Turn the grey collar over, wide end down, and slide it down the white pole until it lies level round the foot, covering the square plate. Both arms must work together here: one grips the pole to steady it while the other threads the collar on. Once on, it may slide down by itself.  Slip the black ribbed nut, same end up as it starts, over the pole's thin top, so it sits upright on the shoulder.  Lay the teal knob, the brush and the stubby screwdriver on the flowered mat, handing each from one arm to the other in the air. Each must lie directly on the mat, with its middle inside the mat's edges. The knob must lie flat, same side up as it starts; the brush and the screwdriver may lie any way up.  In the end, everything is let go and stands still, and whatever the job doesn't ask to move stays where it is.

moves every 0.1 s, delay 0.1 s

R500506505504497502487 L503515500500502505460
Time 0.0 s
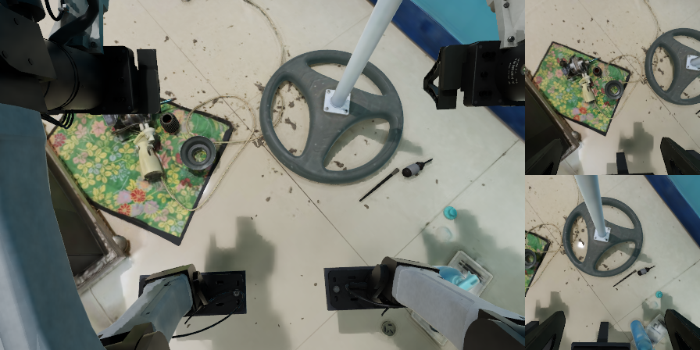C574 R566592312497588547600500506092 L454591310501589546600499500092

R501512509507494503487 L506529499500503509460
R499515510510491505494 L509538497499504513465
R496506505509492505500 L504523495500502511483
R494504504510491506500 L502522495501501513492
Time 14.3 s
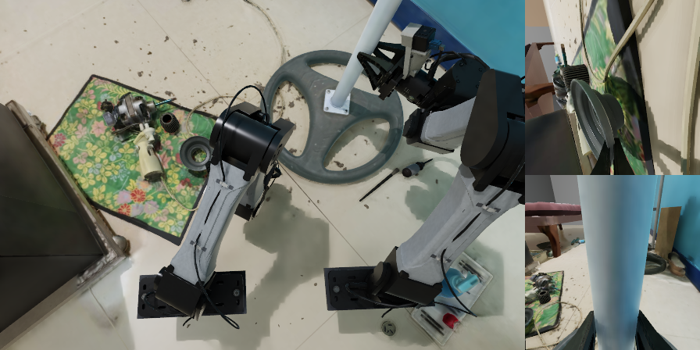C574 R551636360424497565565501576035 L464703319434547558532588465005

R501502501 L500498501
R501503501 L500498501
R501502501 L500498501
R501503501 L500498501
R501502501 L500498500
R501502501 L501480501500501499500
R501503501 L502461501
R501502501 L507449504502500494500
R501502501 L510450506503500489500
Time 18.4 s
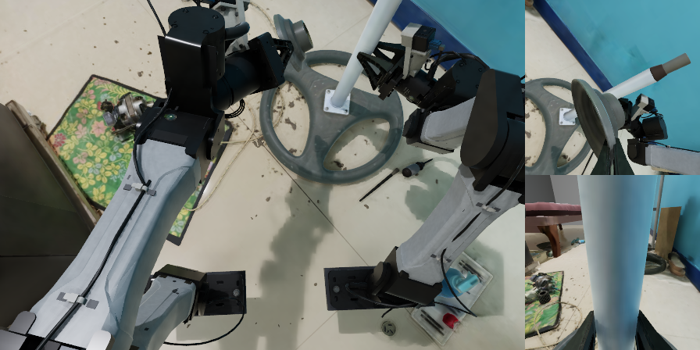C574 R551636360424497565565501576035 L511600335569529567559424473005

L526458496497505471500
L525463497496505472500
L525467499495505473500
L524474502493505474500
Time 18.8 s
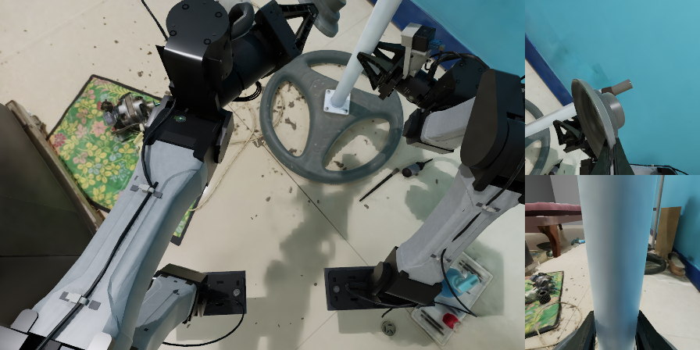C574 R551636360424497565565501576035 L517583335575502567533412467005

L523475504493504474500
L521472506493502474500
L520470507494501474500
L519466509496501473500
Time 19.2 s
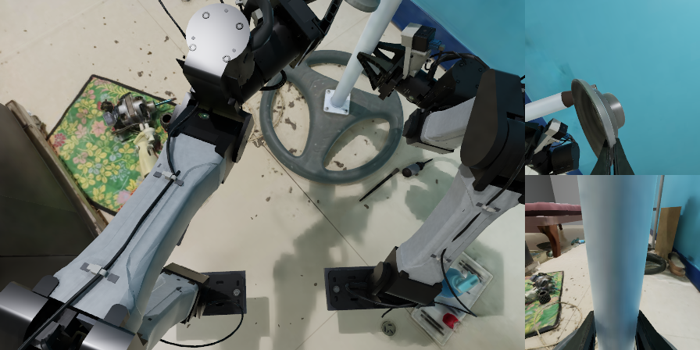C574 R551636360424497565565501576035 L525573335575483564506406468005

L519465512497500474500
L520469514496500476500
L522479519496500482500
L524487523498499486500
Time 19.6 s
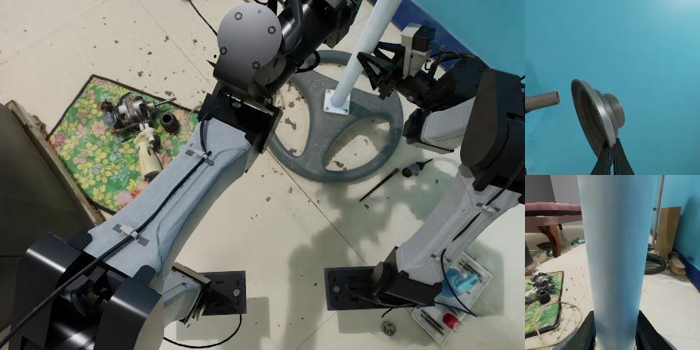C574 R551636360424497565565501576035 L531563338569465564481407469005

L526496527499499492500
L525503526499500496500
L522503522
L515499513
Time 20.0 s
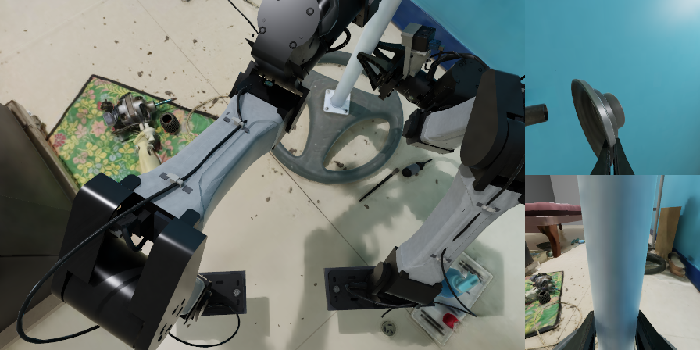C574 R551636360424497565565501576035 L539563346564461566473408472005

L514497510
L514497509
L516500509
L515502508
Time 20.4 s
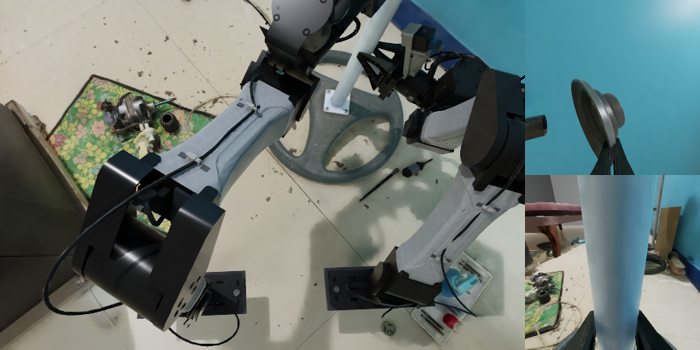C574 R551636360424497565565501576035 L541563350564460566472408472005

L514501507
L513499507
L513499506
L513501506
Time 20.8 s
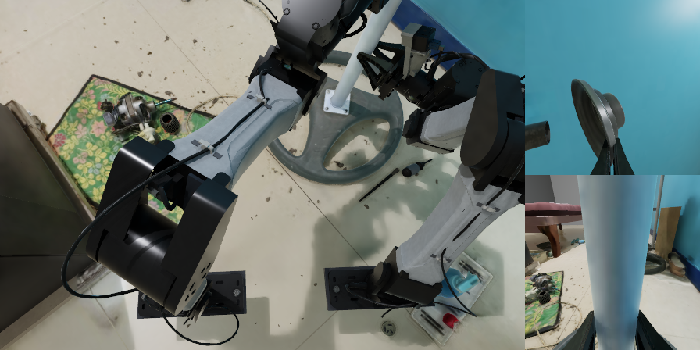C574 R551636360424497565565501576035 L544564352564460566472408472005

L511501505
L509500503
L508498501
L507498500503501501500
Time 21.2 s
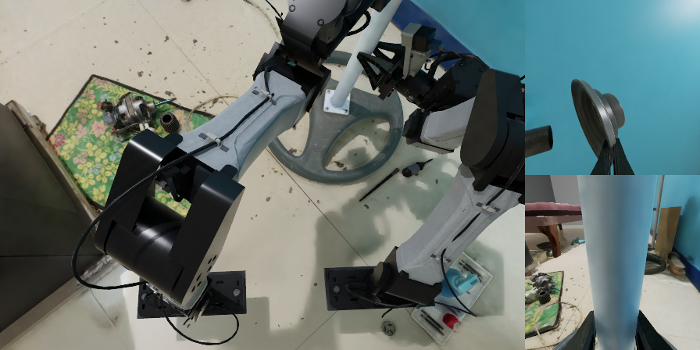C574 R551636360424497565565501576035 L545565354564460566472408472005

L508498500
L508499500
L507499500
L507499500
L507499500
L507499501
L507499500
L507500500
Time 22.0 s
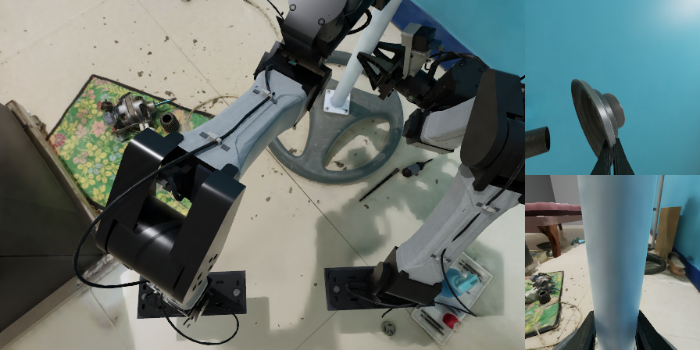C574 R551636360424497565565501576035 L545564354564460566471408472005

L506499500
L506499500
L506500500
L506500500
L506500500
L506500500
L505500500
L506500500
L505501499
L504500499
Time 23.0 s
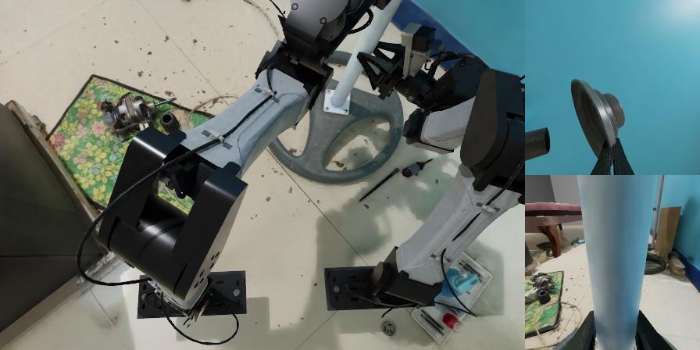C574 R551636360424497565565501576035 L546564354564460566471409471005

L504500499
L504500499
L504500499
L504500499
L503507498
L502514497
L502521497
L502529499497500502500
L503533501496500503500
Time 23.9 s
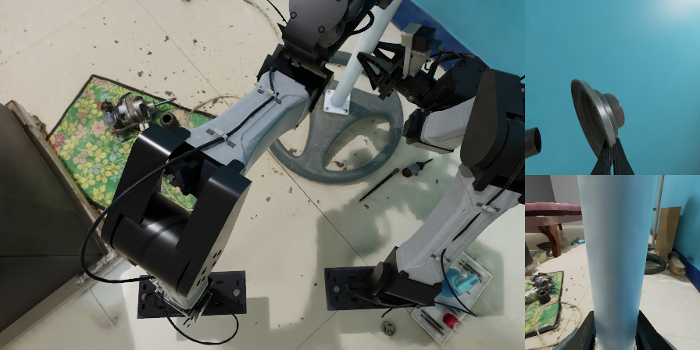C574 R551636360424497565565501576035 L546564352563455563470411467005

L503527501496500503500
L502523500497500503500
L501521499497500502500
L501523499497500502500
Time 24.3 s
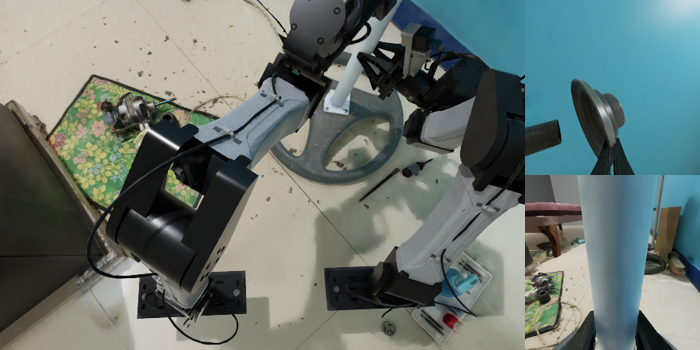C574 R551636360424497565565501576035 L547567352563456564470410468005

L501526500496500503500
L501526500496500503500
L501522501497500502500
L501518501497500502500
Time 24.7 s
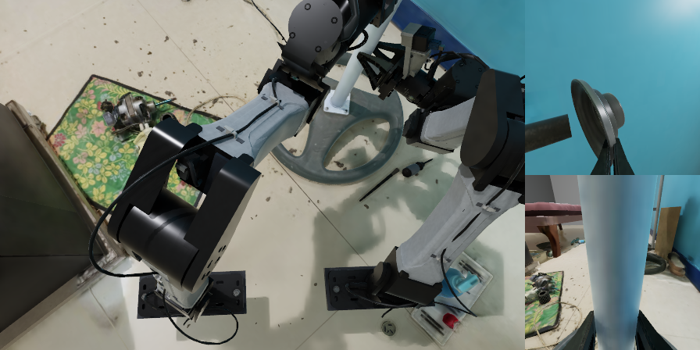C574 R551636360424497565565501576035 L547570352564456564470410468005

L501517501497500502500
L500516500497500502500
L500516500497500502500
L501516500497500503500
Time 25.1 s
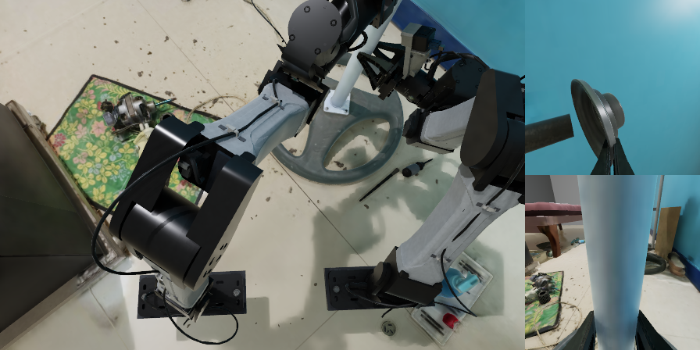C574 R551636360424497565565501576035 L547571352564456563470410468005

L501515501497500502500
L500515501497500502500
L500515501497500502500
L501515500497500502500
L501515500497500502500
L500515501497500502500
L500515501497500502500
L500515501497500502500
L500515501497500502500
L500515501497500502500
L500512501497500502500
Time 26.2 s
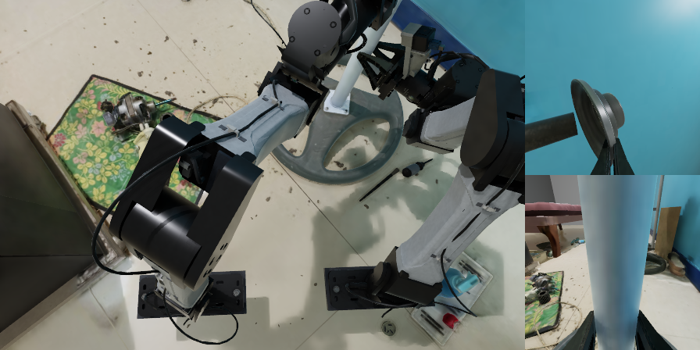C574 R551636360424497565565501576035 L547572352564457564471410468005

L500507500
L500503500
L500503500
L500502500
L500502500
L500502500
L500502500
L500502500
L500509500
L500515500
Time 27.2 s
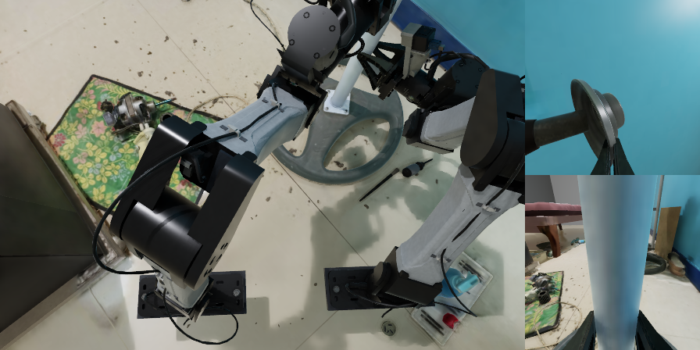C574 R551636360424497565565501576035 L547574352564459564472409470005

L500519500
L500521501
L501520501
L501516501
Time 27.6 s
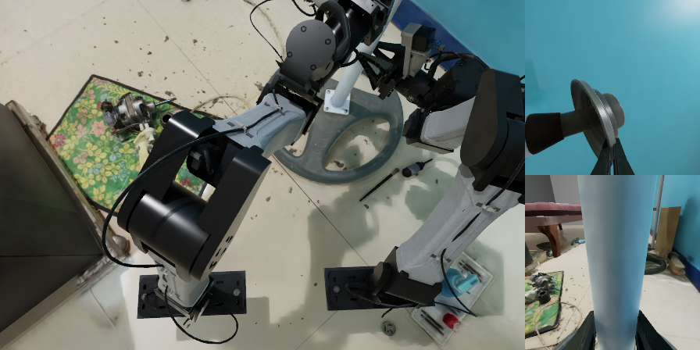C574 R551636360424497565565501576035 L547581352564459565472409471005

L500513500
L500508500
L500506500
L500506500
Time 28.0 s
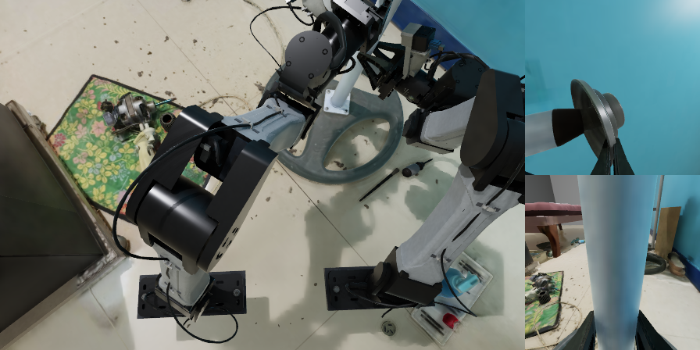C574 R551636360424497565565501576035 L547584352565460565472408471005

L500508500
L500510500
L500509500
L500505500
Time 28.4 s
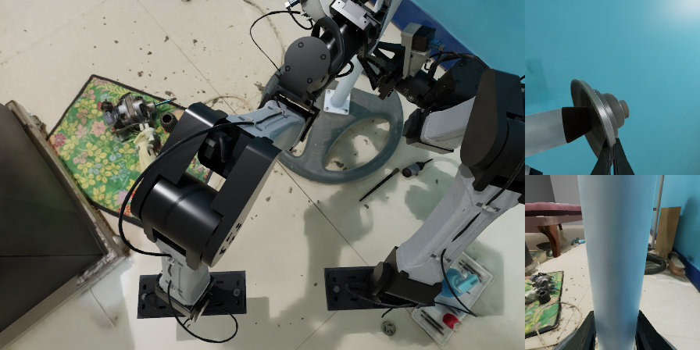C574 R551636360424497565565501576035 L547587352565460565472409471005

hold
hold
hold
hold
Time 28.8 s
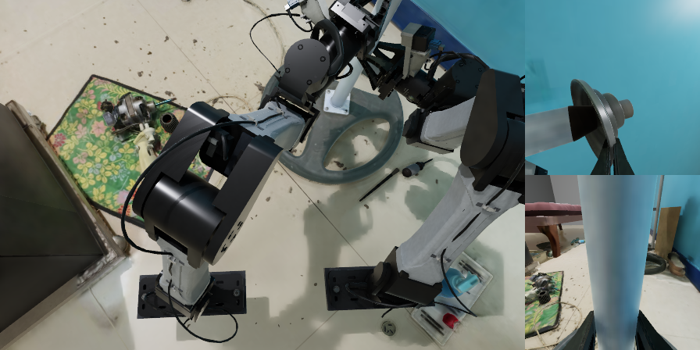C574 R551636360424497565565501576035 L547588352565460565472408471005

hold
hold
hold
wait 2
L500500500500500500526
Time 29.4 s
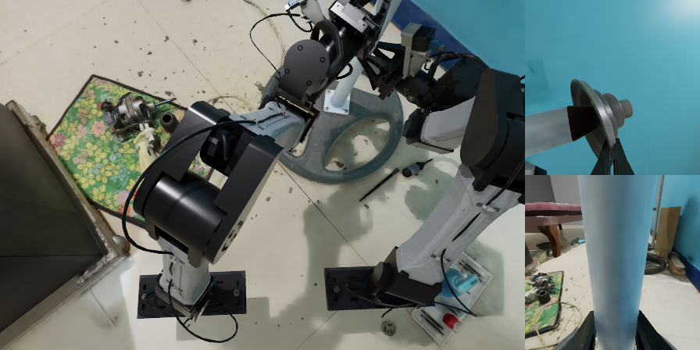C574 R551636360424497565565501576035 L547588352564459565472409471005

L500500500500500500526
L498501498499500501514
L496502496
L490503490497500503500
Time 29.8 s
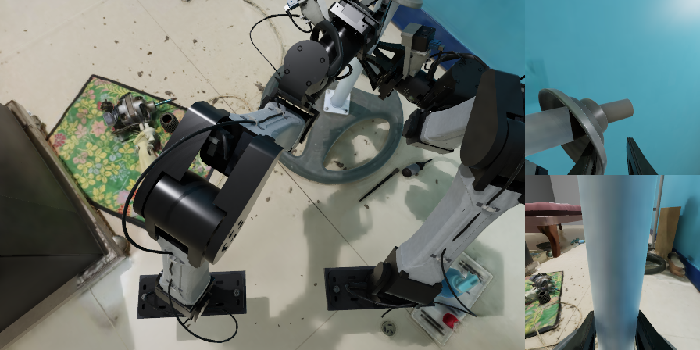C574 R551636360424497565565501576035 L547589351565460565472408471029

L485500485497500504500
L476492477497499504500
L471482470500500503500
R500502500499500500540 L465483470500499503537
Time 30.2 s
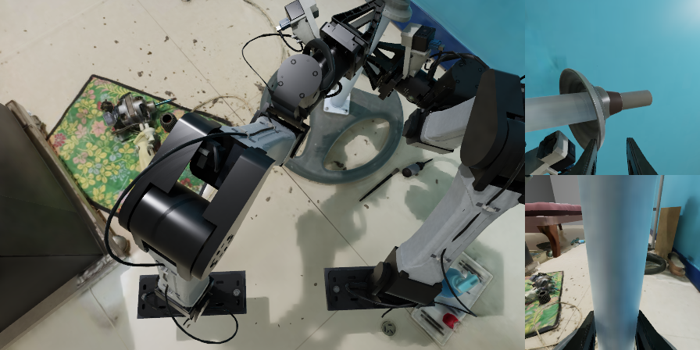C574 R551636360424497565565501576035 L543596347567470568478404480029

R500502500499500500540 L463489473499497504537
R502498495499499500521 L464501481497495507517
R503492489500497499500 L466507488496493509500
R511491480498496499500 L467511495495491511500
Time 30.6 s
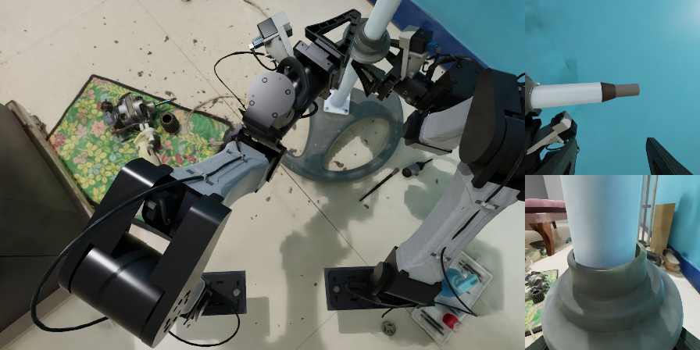C574 R552639361427499568568501573074 L532598339566480572486402485065

R519489471498495498500 L467513499494489512500
R525482466499495496500 L466512502494488513500
R524476465501494495500 L465512504495487513500
R518478472502496496494 L464512505495486513500
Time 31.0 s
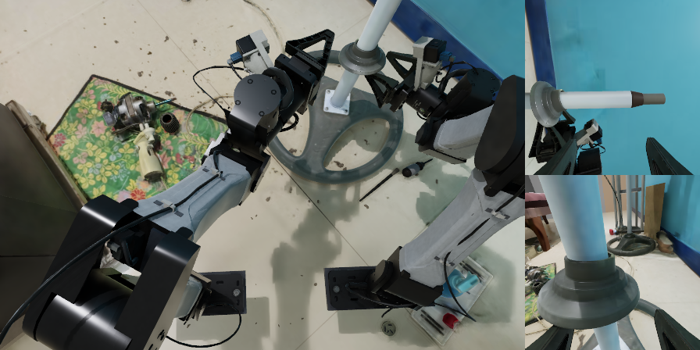C574 R563644356431508572572511568074 L524607338561500579502400498065

R514482480501499497494 L464514505495486513500
R509492490495504500488 L463515505494485513500
R509495498493508502489 L463515505494485514500
R512498503491512503493 L463515505494485514500
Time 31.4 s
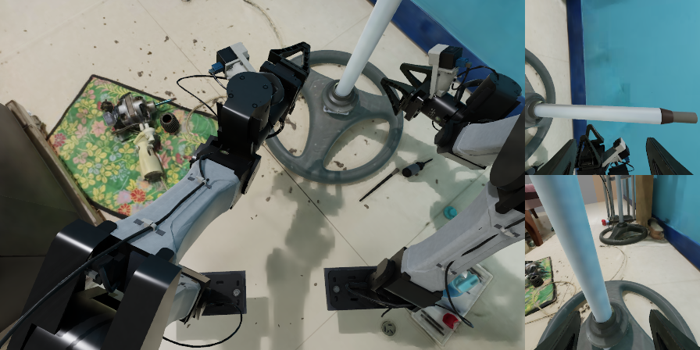C574 R570647353436516576577514562062 L515617339550519584518402511065

R514501504489515505500 L462515506495485514500
R515504503487516506500 L462514507495485514500
R515506502486517507500 L462514507494485515500
R518507499486517507500 L462514507494485515500
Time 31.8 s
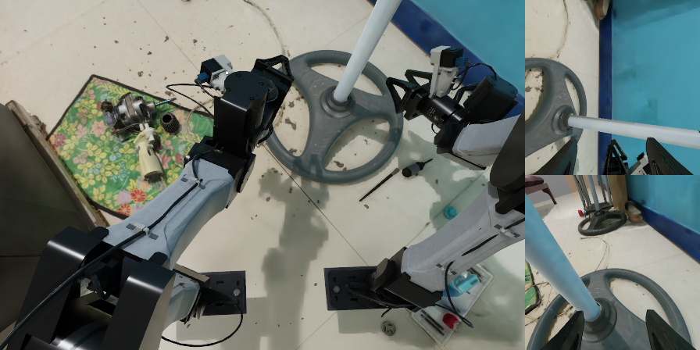C574 R577655355453530583588524541058 L504629339533539586533410528065

R521508497486518506500 L463512510495485515500
R525508494486517506500 L464511512495485515500
R531507492488517505500 L464512512494485515500
R525496495494513504500 L472504511497488511500
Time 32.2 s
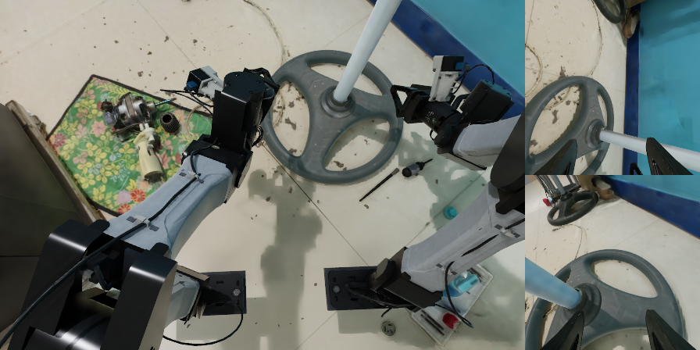C574 R583663353467545583593531520058 L496637339518551584541418540065

R526494495495512504500 L473503511498489510500
R527497493493512505500 L472505511497488511500
R526494495496510505500 L474505510496489510500
R529492496496511503500 L472506510496489511500
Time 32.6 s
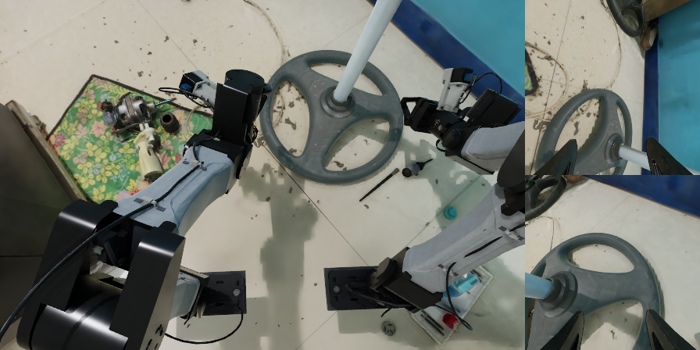C574 R592670348480557579594533500058 L490643340505559581546427550065

R529496493494511504500 L471506511496488512500
R525496493496510504500 L473505510497489511500
R527496492496511504500 L472507510496488511500
R526500487493512505500 L470508510495488512500
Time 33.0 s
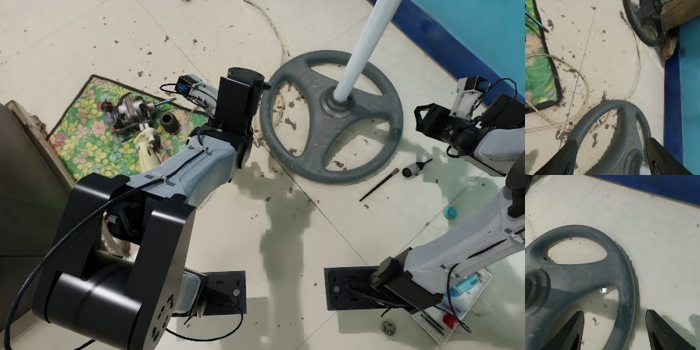C574 R602675343490567574593532484058 L484650341492565576549437560065

R523499489495510505500 L473506510496489511500
R524499488495511504500 L472507509496489511500
R525500485494512504500 L471507509496488512500
R521498487495511504500 L473506508497489511500
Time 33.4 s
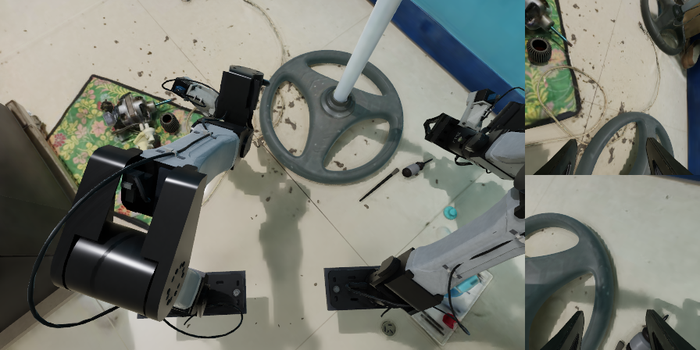C574 R610681333498578562590529466058 L477657342477570568550449570065

R522498485494511504500 L471507508496488512500
R522499482493512504500 L469508508495488513500
R521497486495511504500 L472506509496489512500
R520497483495511504500 L471507508496489512500
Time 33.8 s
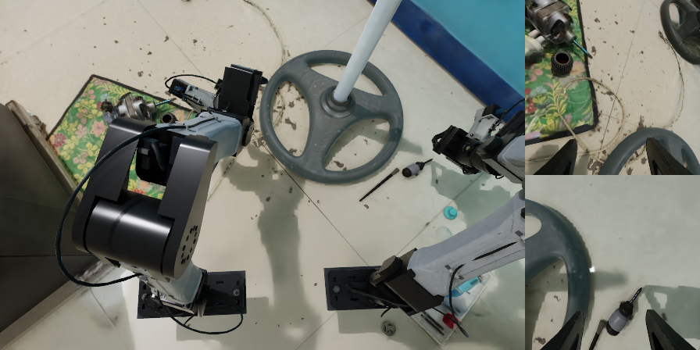C574 R615685325503586551585525454058 L471662342466572560550459577065

R520497480493512504500 L470508508495488513500
R518496482495511503500 L472507507496489512500
R518496480494511503500 L472508507496488513500
R517496477493512504500 L471508507496488513500
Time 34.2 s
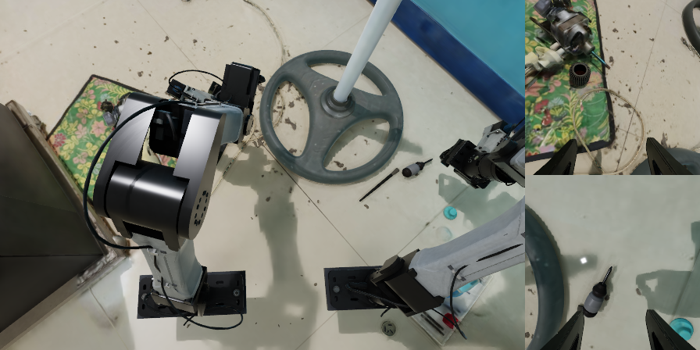C574 R620688314505593536579518442058 L465669343454572551547472583065

R516495480494511503500 L472506507497488512500
R516495478494511503500 L471507506497488512500
R514494475492511503500 L470508507497487513500
R513494478494511503500 L472507506497488512500
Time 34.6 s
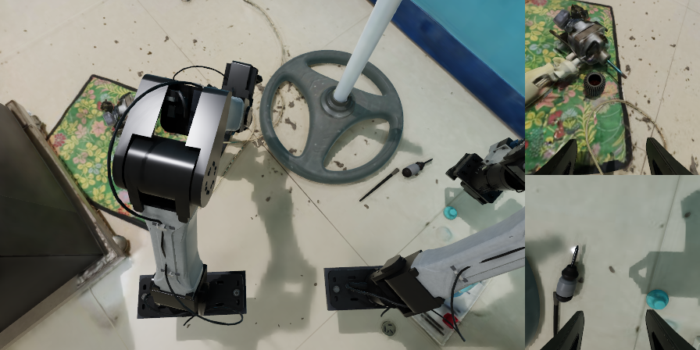C574 R623690303504598521573511433058 L459675344442571541543485589065

R513495477493511502500 L470509505497488513500
R512496475493511503500 L469509506497487514500
R510495482495510502500 L474506506498489512500
R510500489498509501500 L475507506499490511500
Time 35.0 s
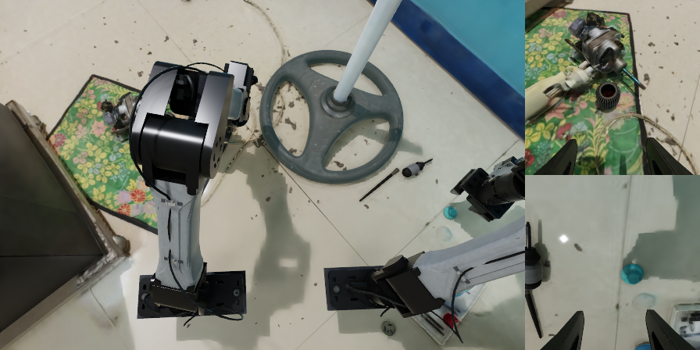C574 R625692291501600505567503426058 L452682344431567529537497593065

R509503496500507501500 L476507507501492510500
R508506497501507501500 L476508507501493509500
R506501501503506501500 L480503504501494507500
R506501507505506500500 L484500506502495506500
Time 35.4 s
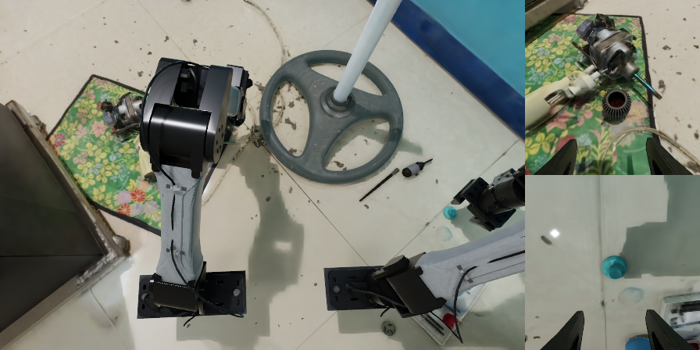C574 R626695285500600497565498424058 L447688344426563522531504595065

R508501511506505500500 L486499508504496505500
R507503513507505500500 L486501507503497505500
R507502513507505499500 L486502504502497505500
R508501513507505499500 L486501504501497505500
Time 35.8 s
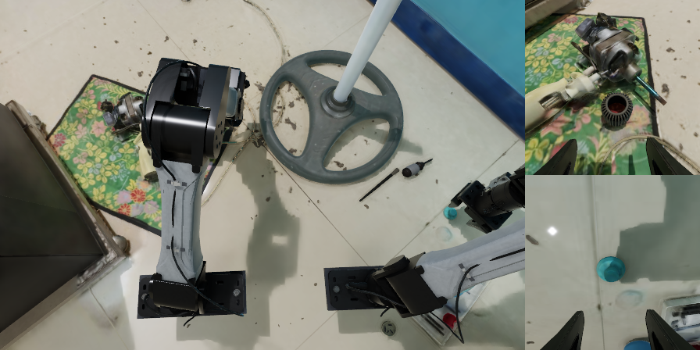C574 R626698284499600495565497424058 L445690346424561522530503595065

R507501513507505499500 L487500505502497504500
R507501513507505500500 L487500506502498504500
R507500513507505500500 L487499505502498504500
R507497514508505499500 L489498503501498504500
